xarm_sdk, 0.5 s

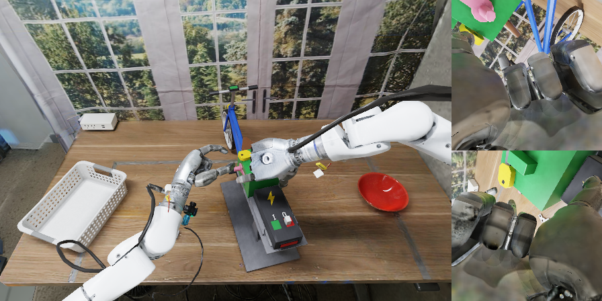R 501 -34 279, 51 2 -86, -6 -100 -6, 92, tips -51 -114 238, -50 -225 238, -11 -149 138, 9 -149 135, 27 -154 126. L 568 59 269, 42 -86 -28, 90 44 -3, 41, tips -55 143 234, -55 193 234, -27 152 133, -6 155 129, 17 164 122. Camera 30 38 850, 70 4 -71, 5 -100 0
right.set_servo_cartesian([500.6, -34.1, 279.1, -176.2, -30.8, -5.7])
right.set_gripper_position(825)
right.move_thumb(-50.8, -114.4, 237.7)
right.move_index(-49.6, -224.7, 237.7)
right.move_middle(-11.0, -148.9, 138.4)
right.move_ring(8.6, -149.5, 135.0)
right.move_little(27.4, -154.2, 125.9)
left.set_servo_cartesian([568.0, 58.7, 269.2, -174.0, 73.5, 122.2])
left.set_gripper_position(364)
left.move_thumb(-54.8, 143.1, 233.7)
left.move_index(-55.4, 193.1, 234.0)
left.move_middle(-26.6, 152.0, 133.3)
left.move_ring(-5.8, 155.5, 129.0)
left.move_little(16.8, 163.8, 122.0)

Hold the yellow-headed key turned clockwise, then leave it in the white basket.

right.set_servo_cartesian([434.9, -74.7, 267.3, -179.9, -12.3, 17.3])
right.set_gripper_position(850)
right.move_thumb(-50.7, -114.7, 237.8)
right.move_index(-49.5, -224.3, 237.8)
left.set_servo_cartesian([569.2, 42.9, 282.4, -181.4, 72.9, 116.6])
left.set_gripper_position(366)
left.move_index(-55.4, 193.2, 234.0)
